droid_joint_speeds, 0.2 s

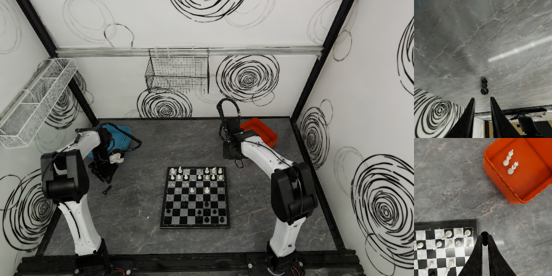R joints 20 104 81 -44 10 22, 410 -186 128, 43 -3 -90, -8 -100 0, 8. L joints 8 120 91 -75 -8 31, 335 373 57, -25 12 -96, -42 -91 -1, 26. Camera -135 -55 896, 64 -2 -77, -2 -100 0

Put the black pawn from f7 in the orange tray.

[-0.23, 0.18, 0.23, 0.00, -0.03, -0.06, 0.95, -0.06, 0.19, 0.17, -0.12, -0.09, -0.05, 0.73]
